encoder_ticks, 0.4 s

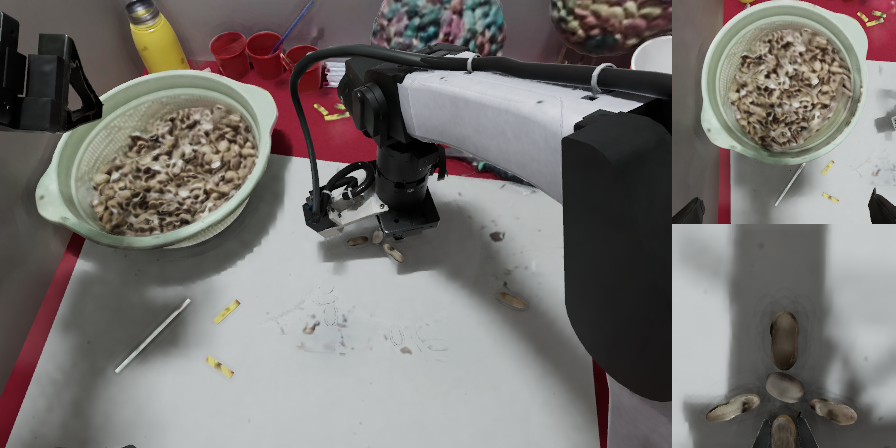R joints 31 122 90 -60 1 -76, 339 -31 16, -2 -2 -100, 95 30 -2, 12. L joints 12 78 98 -83 6 12, 280 271 296, 46 0 -89, -2 -100 -1, 92. Camera 51 5 551, 48 7 -88, 8 -100 -4
2399,3434,3069,1371,2058,1179,12,2184,2932,3159,1099,2117,2182,92

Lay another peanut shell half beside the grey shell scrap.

2399,3434,3066,1372,2058,1179,26,2195,2918,3130,1112,2133,2214,52
